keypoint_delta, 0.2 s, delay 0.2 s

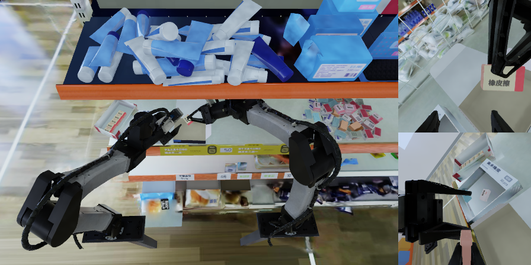R -20 698 460, -91 41 -2, 29 67 69, 11. L -84 719 460, 52 41 75, 65 38 -66, 56. Camera 824, 1 87 49, 100 -1 0

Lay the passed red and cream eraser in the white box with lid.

R499497499519543514515522503 L444494517495522485483535493
